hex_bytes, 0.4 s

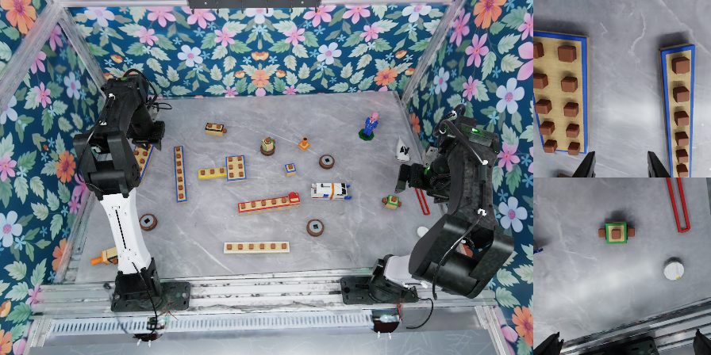R 401 695 368, 2 100 6, 95 0 -31, 96. L -359 780 582, -2 100 0, 100 2 -1, 36. Camera 877, 1 86 51, 100 -1 0

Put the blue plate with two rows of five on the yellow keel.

8008008008008008000007EB5E27F380280385CA34
